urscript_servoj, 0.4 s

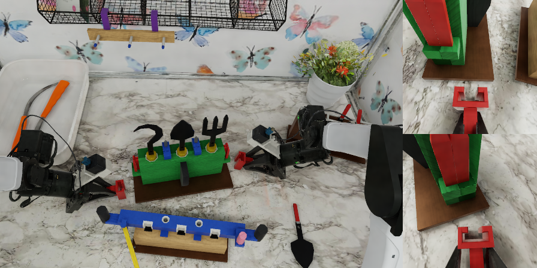R joints -2 126 77 -33 -54 -78, 411 -181 25, 13 81 -57, 99 -17 -1, 29. L joints -1 110 50 -14 54 69, 326 167 26, 15 -81 -57, -98 -18 0, 12. Camera 1 -4 698, 59 -7 -80, -3 -100 6
servoj([-0.0302, 2.1993, 1.3486, -0.5681, -0.9363, -1.3544]) # right
rq_move(178) # right
servoj([-0.0247, 1.9159, 0.8803, -0.2449, 0.9381, 1.2069]) # left
rq_move(224) # left

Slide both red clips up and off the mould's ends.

servoj([-0.0910, 2.1152, 1.3931, -0.7535, -0.9402, -1.4315]) # right
rq_move(175) # right
rq_move(255) # left
